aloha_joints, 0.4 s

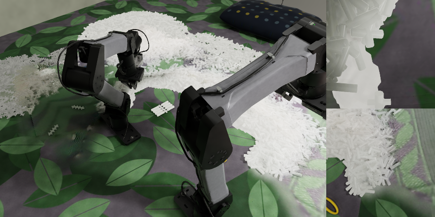R joints -13 75 99 -84 -6 -12, 272 -269 316, 50 1 -86, 1 -100 0, 92. L joints 35 53 36 -59 0 -1, 135 331 77, 19 14 -97, 59 -81 0, 15. Camera -292 -412 733, 46 58 -68, 78 -62 0
[0.604, 0.918, 0.628, -1.035, 0.000, -0.014, 0.17, -0.223, 1.311, 1.730, -1.468, -0.107, -0.207, 1.00]

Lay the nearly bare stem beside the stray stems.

[1.636, 0.974, 0.661, -1.126, 0.131, 0.821, 0.00, -0.223, 1.311, 1.730, -1.468, -0.107, -0.207, 1.00]
